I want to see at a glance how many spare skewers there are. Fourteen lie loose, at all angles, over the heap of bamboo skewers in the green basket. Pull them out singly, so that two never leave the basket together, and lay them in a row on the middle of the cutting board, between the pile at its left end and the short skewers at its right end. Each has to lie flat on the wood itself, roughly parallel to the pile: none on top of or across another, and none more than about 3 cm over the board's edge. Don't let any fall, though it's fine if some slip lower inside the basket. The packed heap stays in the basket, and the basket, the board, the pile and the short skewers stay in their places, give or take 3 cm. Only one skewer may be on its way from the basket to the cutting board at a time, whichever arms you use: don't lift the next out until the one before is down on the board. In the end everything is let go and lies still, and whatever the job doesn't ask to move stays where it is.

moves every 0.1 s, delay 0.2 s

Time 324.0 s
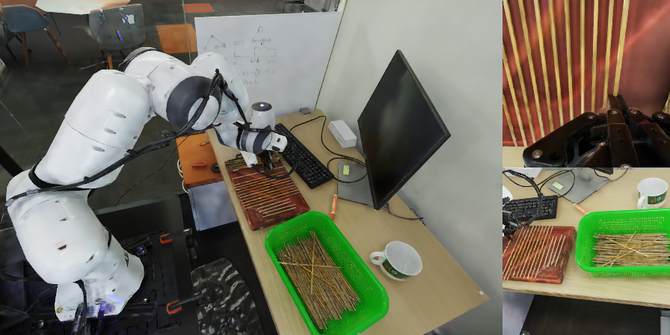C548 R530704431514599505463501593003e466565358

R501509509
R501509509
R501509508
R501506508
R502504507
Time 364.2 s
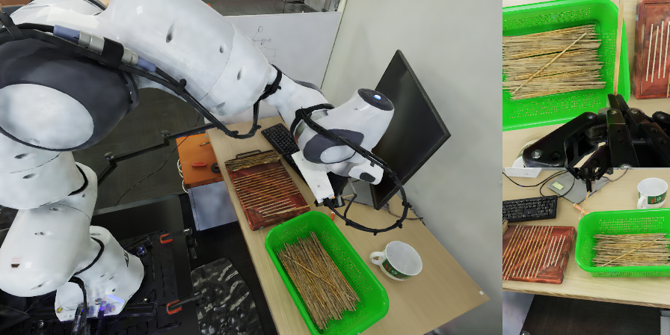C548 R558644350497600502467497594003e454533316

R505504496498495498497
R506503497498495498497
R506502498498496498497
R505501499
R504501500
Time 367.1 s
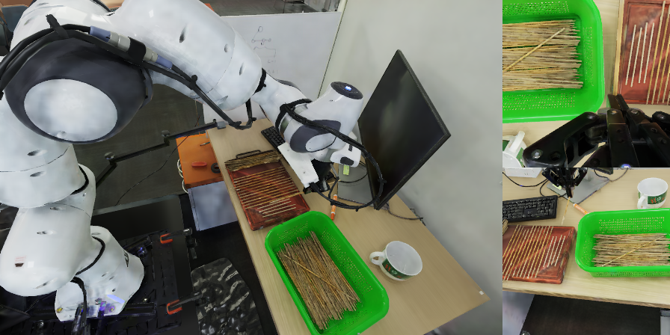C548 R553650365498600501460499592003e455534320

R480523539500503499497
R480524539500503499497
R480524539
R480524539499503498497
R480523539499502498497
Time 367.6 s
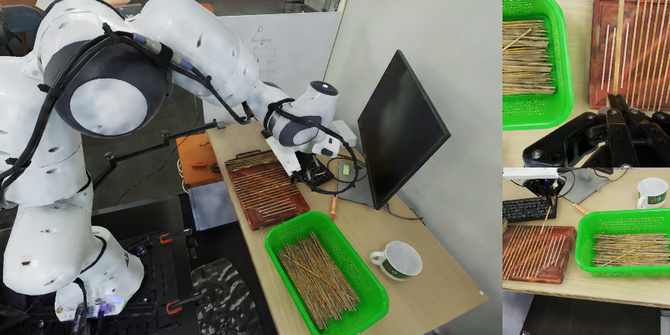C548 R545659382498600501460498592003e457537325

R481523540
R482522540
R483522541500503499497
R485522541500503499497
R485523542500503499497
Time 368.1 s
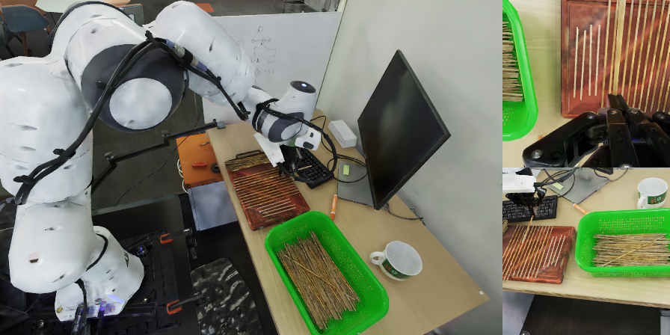C548 R538667395498600500460499592003e459539331

R486523542
R485524543
R486525542
R486526542
R487527542
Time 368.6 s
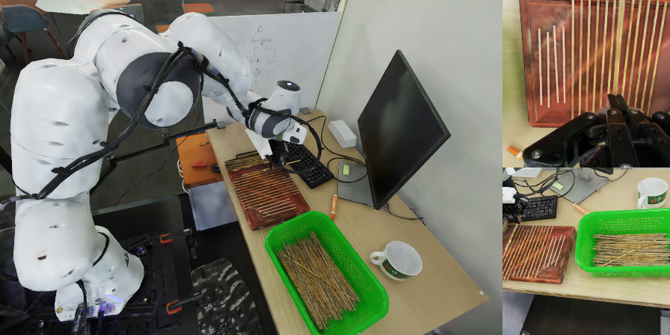C548 R530675411498600500460499592003e462545339

R487529540
R488531539
R489533538500502498497
R491537534500502498497
R493541530499502498497
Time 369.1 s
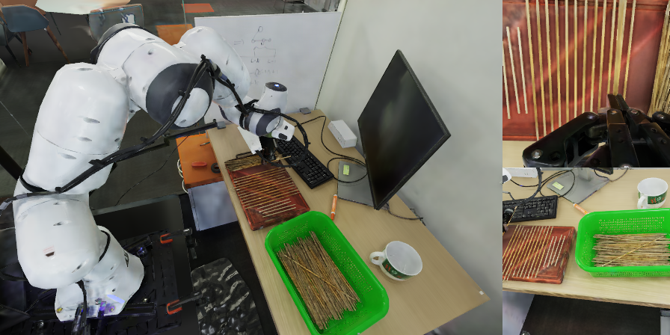C548 R524684424497600501460498592003e465552347

R496541526499503498497
R500532519499503498497
R502528514499502497497
R504524509500502497497
R504522506500502497497
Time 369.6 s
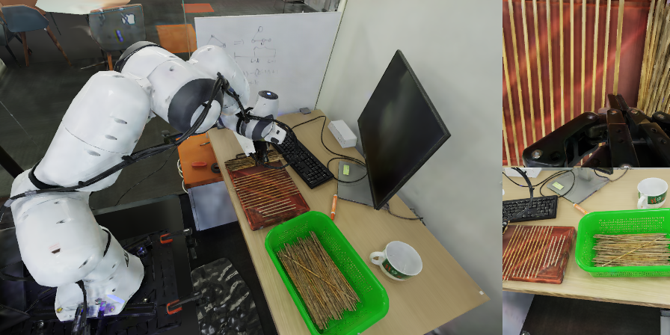C548 R519698435496600500461498592003e468562355

R503520505500502497497
R503517504499502497497
R502514504499502497497
R502511505499502497497
R502510505499502497497
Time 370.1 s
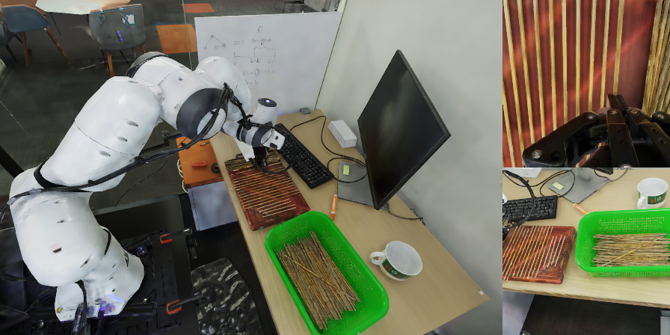C548 R519706436497600501461498592003e469568358

R502510504499502497497
R502510504499502497497
R502507503500502497497
R502505502500502497497
R503502502500502497497
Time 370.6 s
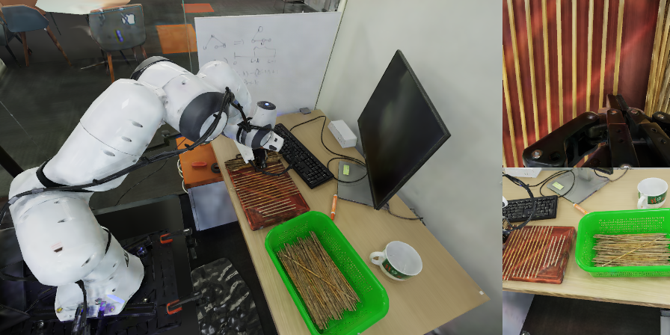C548 R519710437497600500461498592003e470571360

R503501501499502497497
R502500501499502497497
hold
hold
hold
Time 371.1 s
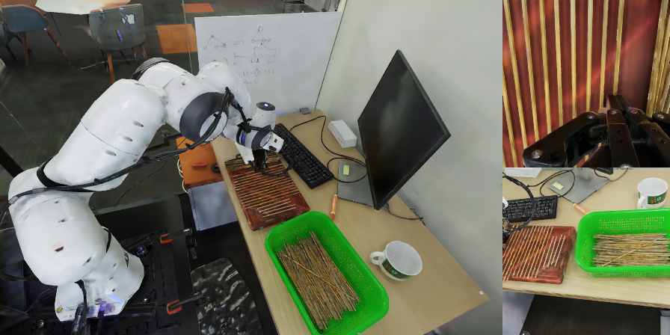C548 R520711437498600500462499592003e469571360

hold
hold
hold
hold
hold
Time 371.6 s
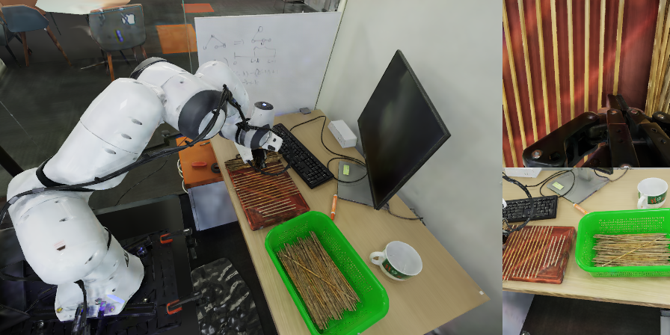C548 R520711438500600500462500593003e468571361

hold
R499499500500500501514
R499499500500500501506
R499499500500500501505
hold
hold
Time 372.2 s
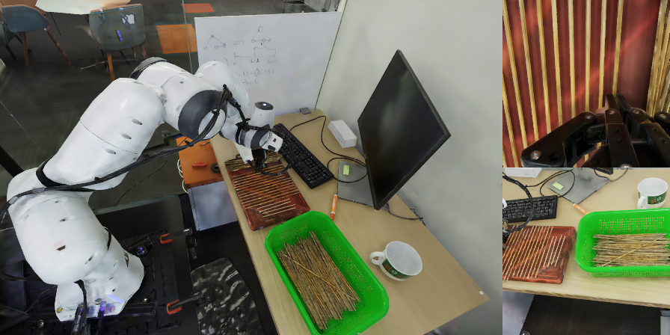C548 R520711437500600500462500593007e468571361

hold
hold
hold
hold
hold
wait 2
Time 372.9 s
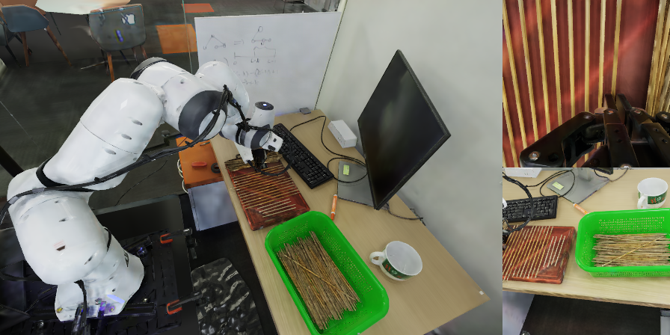C548 R520711438499600500463500593009e469571361

hold
hold
hold
R501478497500501500500
R502455495500503500500
R509444477500507500516
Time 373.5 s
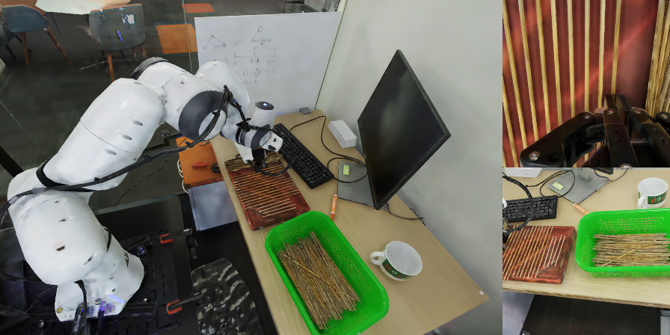C548 R520711438499600500463500593009e469571361

R513440459500512500516
R512452447500513501513
R510466442500514501500
R508476444500513501500
R501486459500510500500
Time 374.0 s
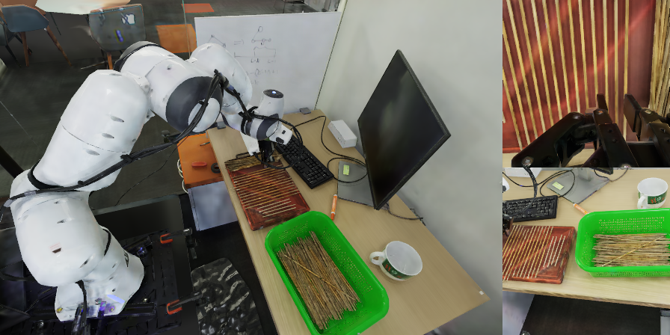C548 R527694430500600501471499596024e467561354

R501487462500510500500
R503485463500510499500
R507482459501512499500
R506485467501510499500
R507484464501510499500
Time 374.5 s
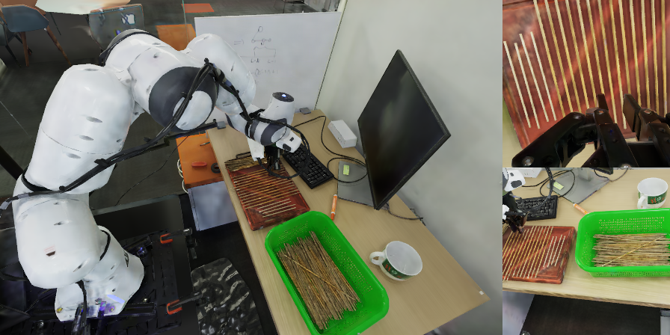C548 R532688415499600499481501598024e466553346

R508483462501510499500
R509482458501512499500
R506485466501510499500
R506485465501510499500
R506485463501510499500
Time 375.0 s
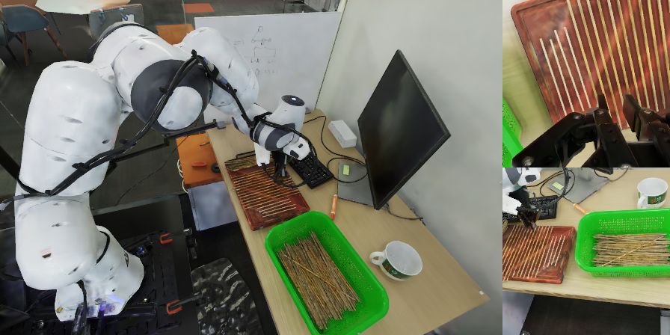C548 R538683403499600499492501600024e465548341

R508484458501512500500
R505487466501510500500
R506490464501510500500
R507493461501510500500
R509494456501511500500
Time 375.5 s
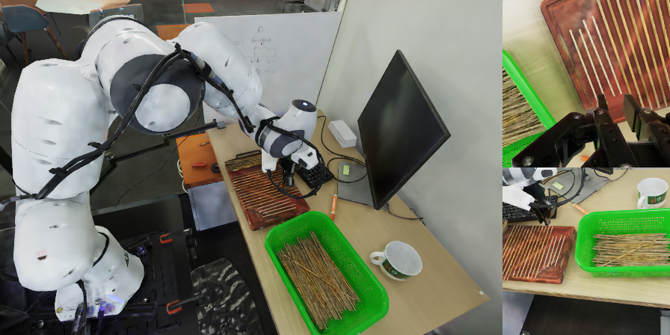C548 R543679391500600499501501600024e464545336

R506495465501509500500
R507499465501509499500
R508502464501509499500
R510505459502510499500
R508504468502508499500
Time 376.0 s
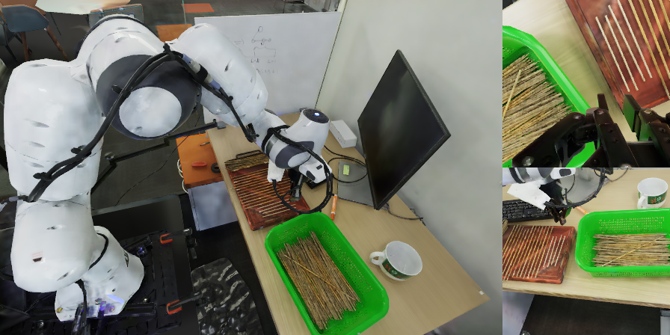C548 R548677378500600499512501599024e464543332

R510508467502508498500
R512513467502508498500
R515517464502509497500
R513516472502507497500
R515519471502508497500
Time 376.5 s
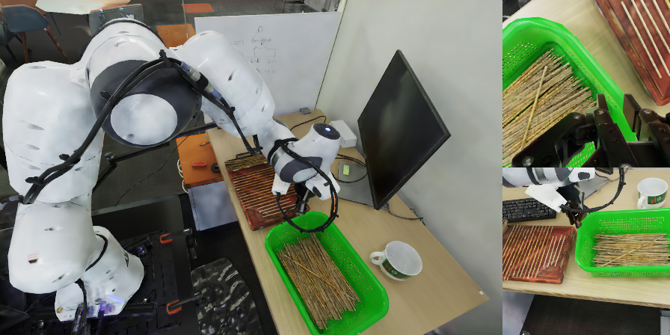C548 R552680364498600498523502597024e466543328

R516522469502508497500
R519524464502509497500
R517520472502507497500
R519520470502508497500
R521521469501508497500
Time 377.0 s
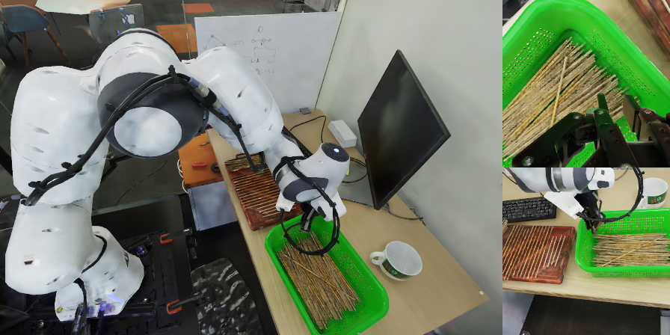C548 R556685351498600499533502594024e470545326

R524523465501509497500
R522519473501507497500
R523521471501507497500
R524523470501508497500
R525524467501509496500
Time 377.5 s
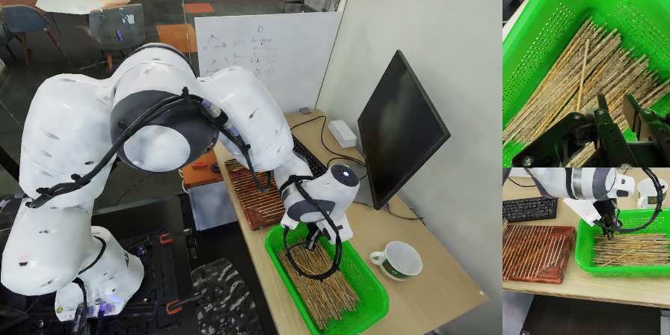C548 R560690340498600499542502591024e474549323

R523521472501507496500
R520523476501505496500
R518522482501504497500
R517522486501503497500
R516520488500503497500
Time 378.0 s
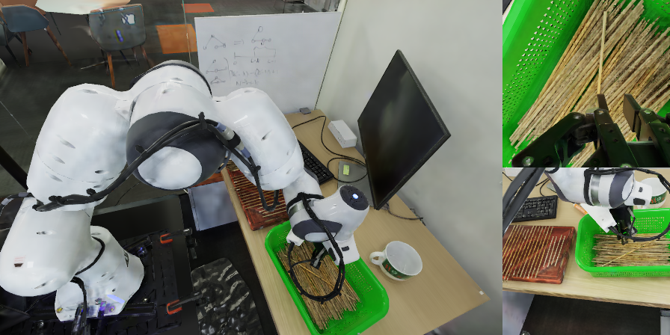C548 R565696330498600499550502587024e479553320

R515518489500502496500
R514515490500502496500
R513514490500502496500
R513512490500502496500
R513512490500502496500
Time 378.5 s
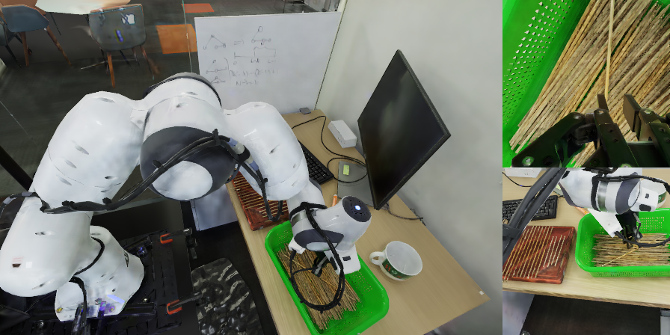C548 R567702326498600500553502585024e482557320

R512512490500501497500
R511510492500501497500
R510508494500501497500
R510506495501500496500
R509505496501500496500
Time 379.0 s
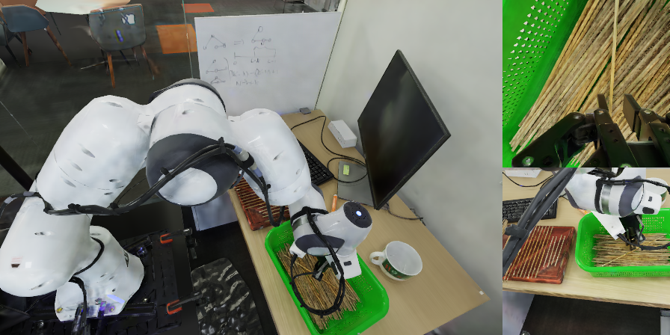C548 R569705324498600499554502584024e484560319

R509504496500500496500
R508505496500500497500
R506505497
R504504498
R503502499
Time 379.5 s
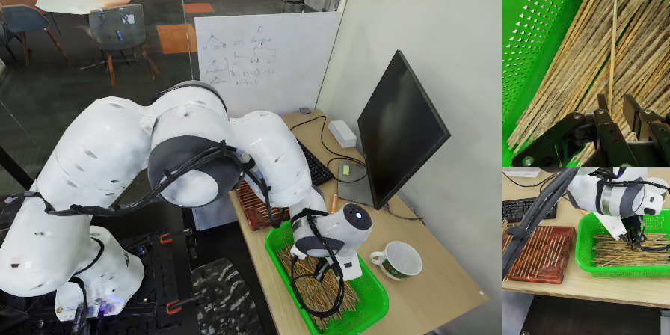C548 R570705323500600500554500584024e484560319

hold
hold
hold
hold
hold
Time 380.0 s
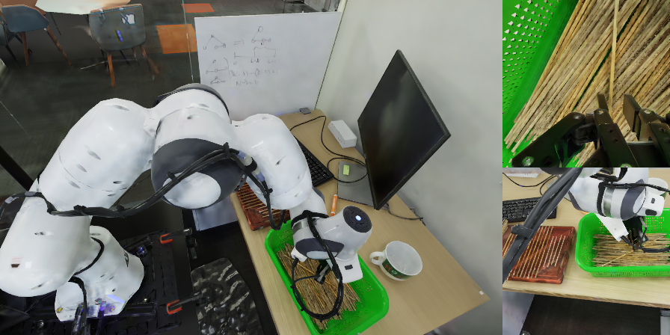C548 R571706323501600500554500584024e485561319

hold
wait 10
R498505500
R498509500
R499513500
R500513500
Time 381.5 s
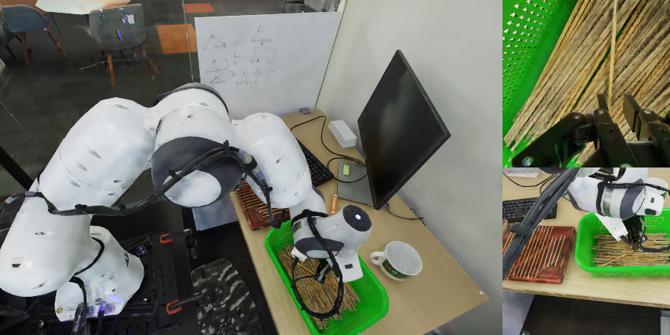C548 R571706323501600500554500584024e485562320

R502513500
R504512501
R506512501
R508511501
R508510502
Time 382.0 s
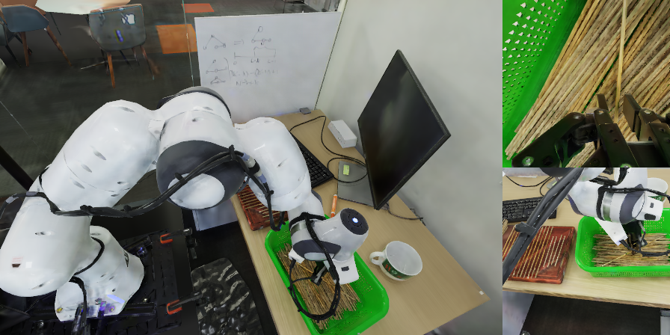C548 R569710323499600499554501584024e486563320

R509508502
R509506502
R508504502
R508503502
R508503502
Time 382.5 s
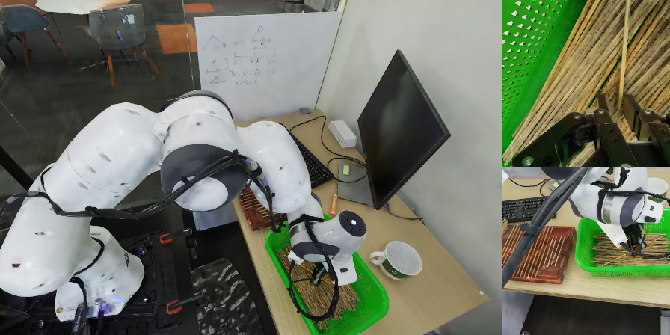C548 R569712322499600499554502584024e487565320

R506503502
R504503502
R502502501
hold
hold
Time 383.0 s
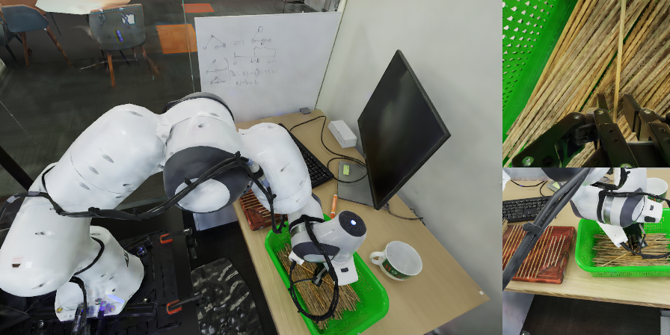C548 R571713323500600499554500584024e488566320

hold
R501500500501501500476
R501500500501501500476
R500500500501500500479
R499500499500500500488
hold
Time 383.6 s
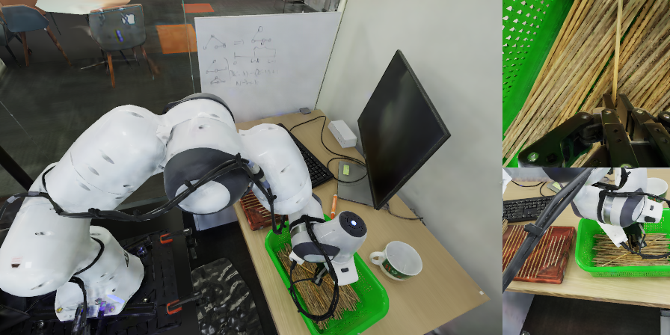C548 R571713323501600500554500584012e488566320

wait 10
R499494500
R499488500
R498469502500496500497
R496449505500492500497
R491436512500485501497
R483430517499480502497
R478430521499477503497
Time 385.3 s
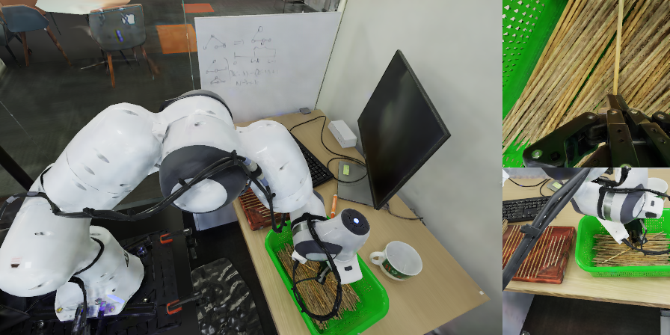C548 R573710324503600501552498585003e487564319

R474433522498476504497
R473435522498475504497
R473437520498475503497
R474438519498475503497
R475438518498475503497
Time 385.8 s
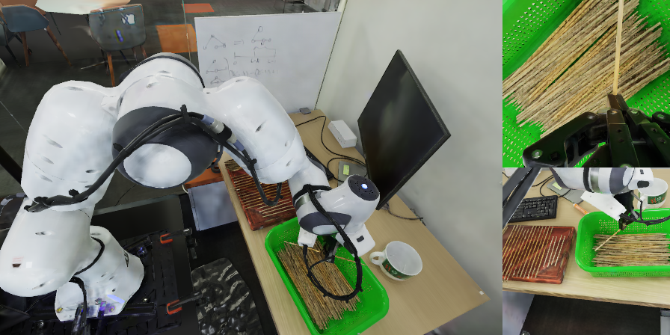C548 R571685333503600502525498597003e475549319

R475438517498475503497
R476438517497474503497
R476438517497474502497
R477439516497475502497
R477439516497475502497
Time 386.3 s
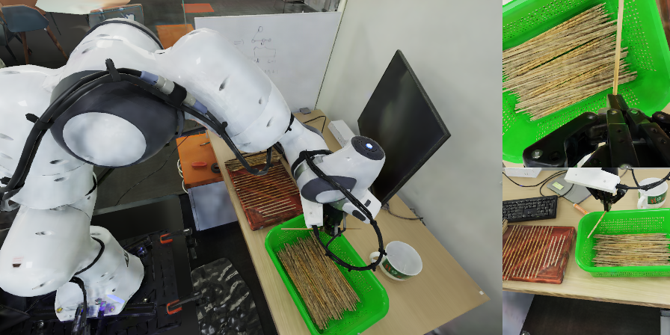C548 R566664343501600503493497600003e464540318

R478440515497475502497
R483456508497482502497
R488472501497489502497
R492486495497495502497
R495494493497498502497
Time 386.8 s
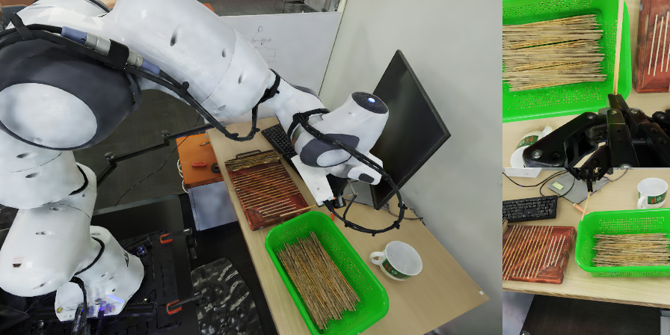C548 R560645351501600503465497594003e454533317

R495496493497499502497
R495496493497499502497
R497496494497499502497
R499495495
R500495497
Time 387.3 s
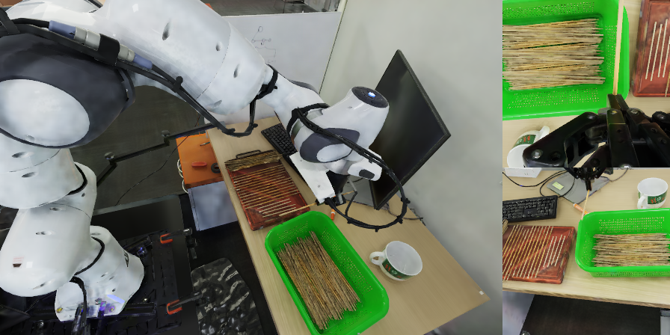C548 R559644351499600502462498593003e453533317

R501496498
R501498499
hold
hold
hold
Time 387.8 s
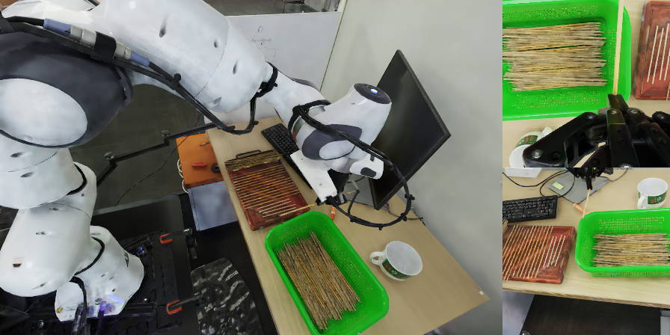C548 R559643350499600500462499592003e453532316

hold
R495507513
R490513526
R484520538
R486519533
R487522535
R489524536501502497497
R488527540501502497497
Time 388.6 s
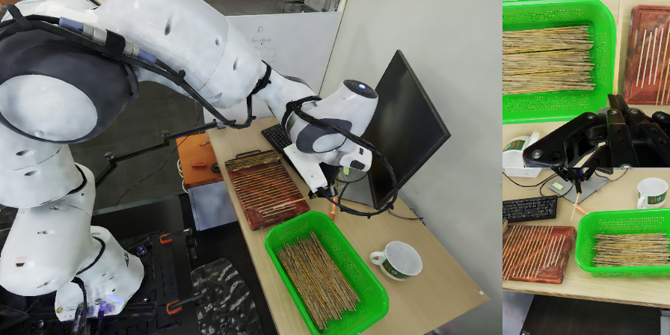C548 R555645357497600500461499592003e453533318

R491523532501502497497
R490523534501502498497
R490523536501502497497
R488525540501502497497
R491522533501501497497
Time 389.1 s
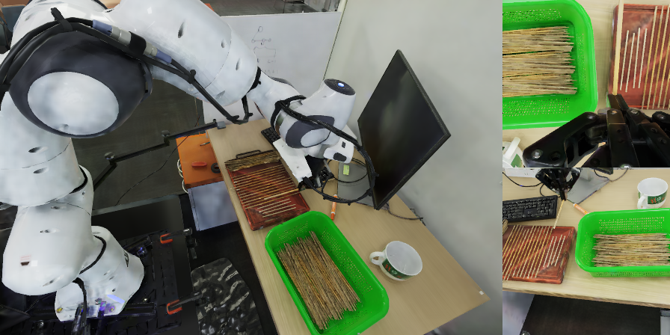C548 R549651369497600499461499592003e454534322

R489523535
R489524536
R487526541501502498497
R490522533501502498497
R490523536502502498497
